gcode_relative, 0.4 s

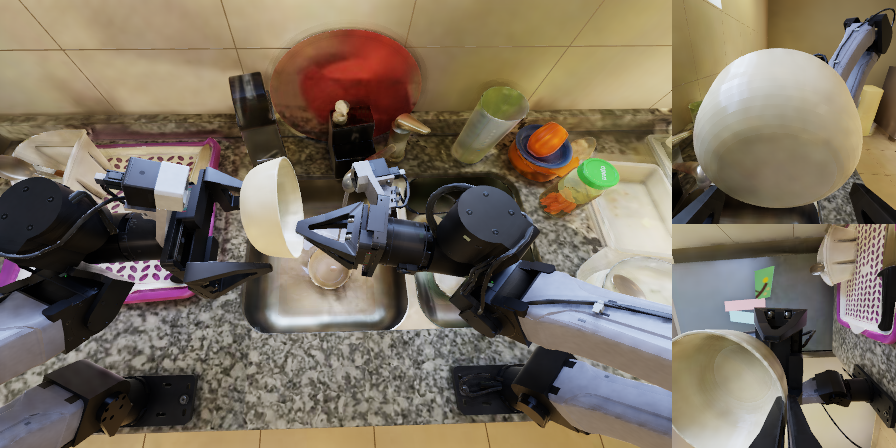R 195 15 383, 19 98 1, -5 2 -100, 3. L 188 66 399, 3 -100 4, -100 -2 7, 90. Camera 51 -11 710, 42 -2 -91, -3 -100 1

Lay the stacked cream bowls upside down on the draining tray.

T1 G91 G1 X0.2 Y-0.4 Z0.1 A0.2 B-0.1 C0.1 S0.0
T2 G91 G1 X2.4 Y-8.2 Z11.9 A-0.2 B0.3 C0.7 S91.1
